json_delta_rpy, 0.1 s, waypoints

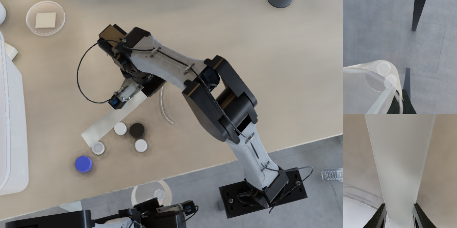R 352 -21 16, 4 -14 -99, 87 48 -3, 38. L 16 36 -69, 17 -28 -94, -98 -12 -14, 5. Camera -13 14 978, 27 -7 -96, -25 -97 0

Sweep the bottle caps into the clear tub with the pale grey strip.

{"right": {"position": {"x": -13.8, "y": -5.9, "z": -0.5}, "rotation": {"roll": -1.6, "pitch": 0.0, "yaw": 4.3}, "grip": 0.00}, "left": {"position": {"x": -0.6, "y": -0.8, "z": -0.1}, "rotation": {"roll": -0.2, "pitch": 0.4, "yaw": 0.6}, "grip": 0.00}}
